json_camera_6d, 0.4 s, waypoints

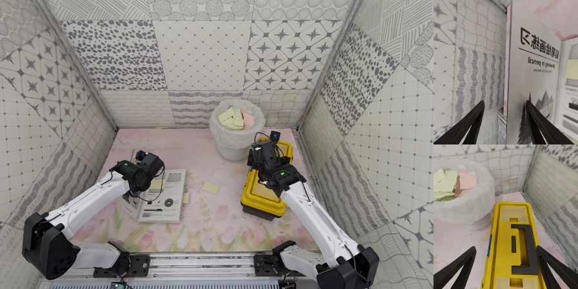R 202 49 755, 26 -22 94, 95 22 -21, 93. L -375 134 774, -68 4 73, 66 45 60, 66. Camera 887, 0 -63 -77
{"right": {"position": [0.202, 0.049, 0.755], "rotation": [0.162, -0.949, -0.272, 0.951, 0.224, -0.214], "gripper": 0.093}, "left": {"position": [-0.375, 0.134, 0.774], "rotation": [0.303, -0.894, 0.330, 0.664, 0.447, 0.599], "gripper": 0.066}}

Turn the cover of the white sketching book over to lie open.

{"right": {"position": [0.202, 0.049, 0.755], "rotation": [0.163, -0.948, -0.272, 0.950, 0.225, -0.215], "gripper": 0.094}, "left": {"position": [-0.432, 0.134, 0.803], "rotation": [0.334, -0.889, 0.313, 0.674, 0.457, 0.581], "gripper": 0.065}}
